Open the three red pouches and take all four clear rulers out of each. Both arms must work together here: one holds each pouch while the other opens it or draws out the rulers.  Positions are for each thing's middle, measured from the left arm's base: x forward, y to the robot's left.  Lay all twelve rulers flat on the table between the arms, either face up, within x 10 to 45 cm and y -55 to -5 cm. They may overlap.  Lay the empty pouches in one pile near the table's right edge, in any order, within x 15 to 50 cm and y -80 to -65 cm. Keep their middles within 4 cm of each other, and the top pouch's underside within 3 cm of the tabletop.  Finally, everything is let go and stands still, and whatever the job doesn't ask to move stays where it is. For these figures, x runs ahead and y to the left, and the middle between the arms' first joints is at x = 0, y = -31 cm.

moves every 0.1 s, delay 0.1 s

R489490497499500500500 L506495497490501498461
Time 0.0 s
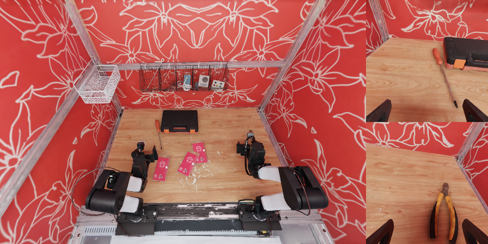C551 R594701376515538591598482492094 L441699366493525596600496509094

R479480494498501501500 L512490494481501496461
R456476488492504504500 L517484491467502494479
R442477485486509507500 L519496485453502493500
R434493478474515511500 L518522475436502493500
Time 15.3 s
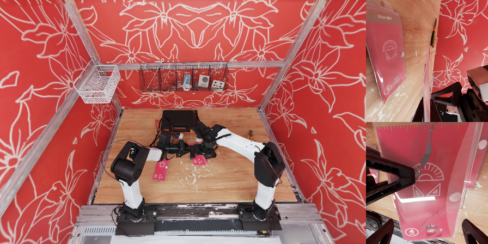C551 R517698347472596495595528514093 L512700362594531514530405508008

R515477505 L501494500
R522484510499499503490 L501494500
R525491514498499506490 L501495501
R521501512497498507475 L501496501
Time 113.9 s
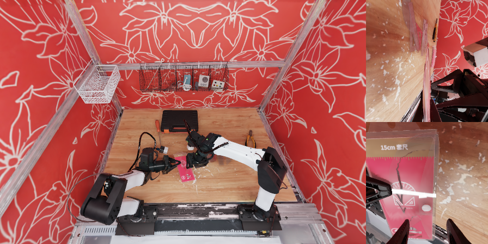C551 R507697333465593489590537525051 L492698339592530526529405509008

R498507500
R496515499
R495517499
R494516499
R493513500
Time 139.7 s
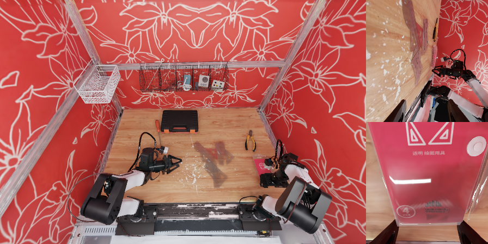C551 R614719316499600501600501500080 L492698339592530525529405509055

R504498507503500499500
R502498506
R499499503
R498499501
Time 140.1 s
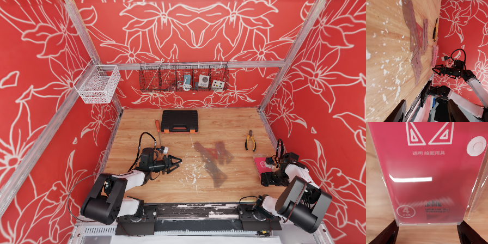C551 R616719318501600504600499500080 L492698339592530525529405509055

R498500500
hold
hold
hold
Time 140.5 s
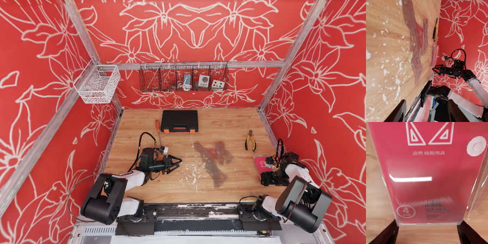C551 R616719319501600504600499500080 L492698339592530525529405509055

hold
R499500498
R499500498
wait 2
R499500499500500500514
R499500499500500500514
R500500499500500500510
hold
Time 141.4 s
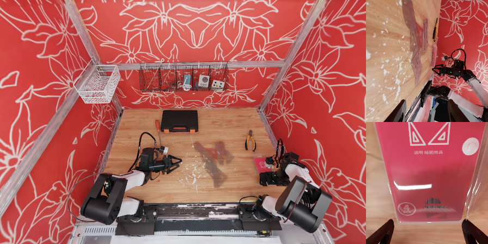C551 R616719318501600504600499500093 L492698339592530525529405509055

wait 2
R499495497 L487497497499500504500
R499489494 L474494493498500507500
R500478493 L463490490497500512500
R501469493 L461492485494503515500
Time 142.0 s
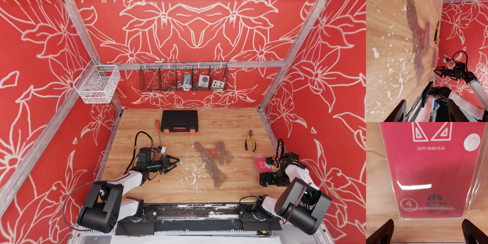C551 R615717317501600504600499499093 L487696340590533529532406509055

R499461495502499501500 L464499478490505514500
R496458496504498502500 L468505472488506512500
R490455498508498503500 L481507471489506507500
R486453502510498503500 L493505475492506503500
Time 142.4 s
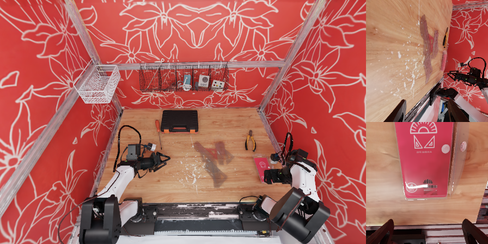C551 R617704318503599510600497499093 L474693339583547530545412513055

R483460504509498503500 L501502482495506500500
R482468506506498503500 L501498490498504499500
R485484503502499504500 L501496495499503498500
R490494501500500503500 L501495497
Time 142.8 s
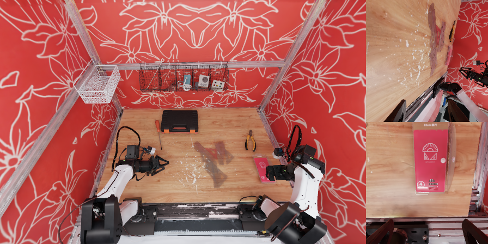C551 R613691320502598520600498501093 L474695334583550524548414515055

R496499500 L501495499
L501496500
R500499502
R500499502
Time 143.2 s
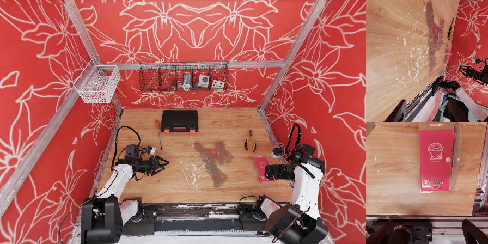C551 R611691319500598519600500500093 L474694334584549523547413514055

R500499502
R500499502
R501499502
R501499501
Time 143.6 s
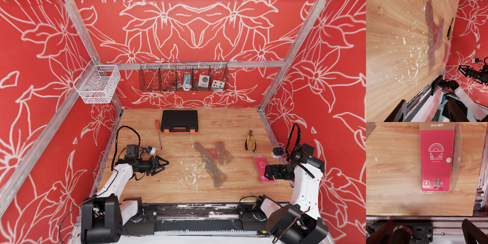C551 R611691319500598520600500500093 L474694334585549522546413515055

R501499501
hold
hold
hold
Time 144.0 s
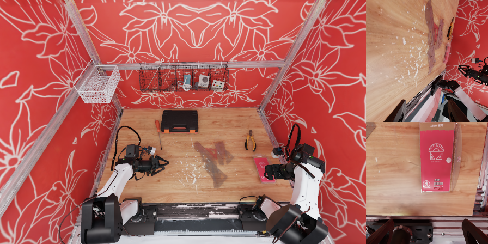C551 R611690320500598520600500500093 L474694334585549522546413515055

hold
hold
hold
hold
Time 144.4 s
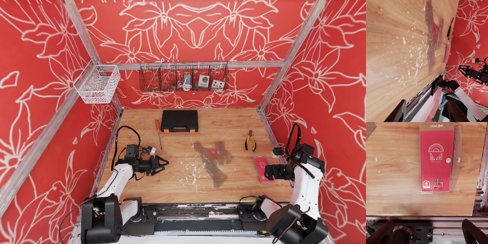C551 R611690320500598520600500500093 L474694334585549522546413515055

hold
hold
hold
hold
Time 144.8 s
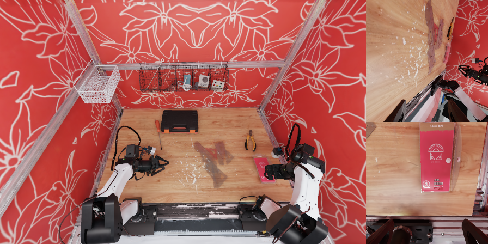C551 R611690320500598520600500500093 L474694334585549522546413515055

done
